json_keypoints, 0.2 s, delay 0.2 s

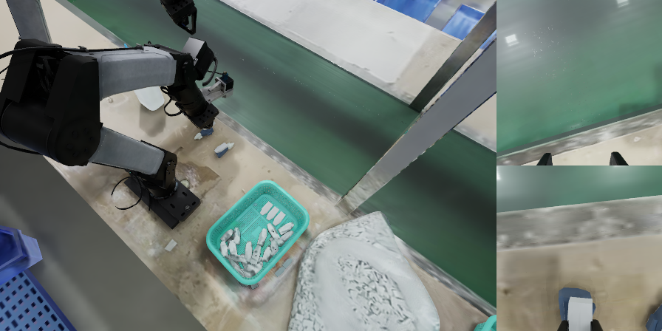R 203 -187 45, 21 -4 -98, -12 -99 1, 16. L 351 8 170, 23 -6 -97, -31 -95 -2, 41. Camera -54 -553 645, 34 29 -89, 65 -76 0
{"right": {"points": [177.6, -182.6, 162.4, 204.6, -169.2, 44.9, 200.4, -204.6, 45.3]}, "left": {"points": [322.7, 15.0, 286.2, 341.1, -21.4, 169.2, 360.2, 36.6, 170.2]}}

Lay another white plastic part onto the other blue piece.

{"right": {"points": [175.8, -181.9, 152.5, 199.9, -173.9, 34.8, 197.9, -194.3, 34.8]}, "left": {"points": [322.8, 14.9, 286.1, 341.1, -22.1, 169.2, 360.6, 37.0, 170.2]}}
